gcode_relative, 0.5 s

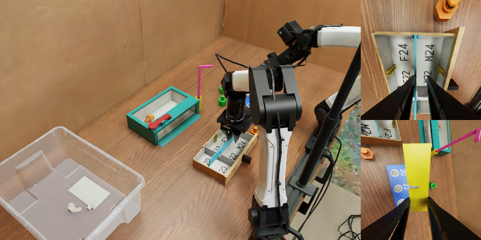R 281 -272 165, 57 26 -78, 82 -18 54, 33. L 246 -17 60, -3 -5 -100, -100 -4 3, 24. Camera -44 666 779, 46 -60 -66, -79 -61 0

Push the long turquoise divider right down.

T1 G91 G1 X0.0 Y0.0 Z0.0 A0.0 B0.0 C0.0 S26.8
T2 G91 G1 X-1.7 Y48.6 Z13.6 A5.1 B0.0 C-0.2 S24.1
